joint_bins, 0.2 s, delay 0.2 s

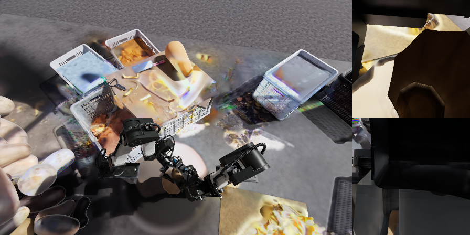R joints 116 102 18 33 47 48, -8 -9 349, 48 70 -53, 79 -60 -8, 81. L joints -65 122 21 49 54 34, -7 -3 318, -59 -67 -45, -80 58 16, 91. Camera -193 -1 1268, 50 2 -87, 3 -100 0

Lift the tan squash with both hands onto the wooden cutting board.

129 129 129 127 130 129 117 127 126 130 124 127 127 140
